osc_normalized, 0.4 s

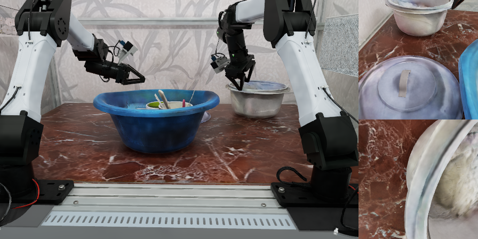R 490 -236 143, 32 -28 -90, 70 -57 43, 52. L 500 134 157, 19 -94 -30, -98 -21 2, 46. Camera -438 -30 303, 95 3 -31, 3 -100 0

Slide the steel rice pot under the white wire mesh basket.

[0.045, -0.053, -0.139, 0.002, -0.006, 0.000, -0.13, -0.148, 0.169, 0.120, -0.091, -0.016, 0.076, 0.00]
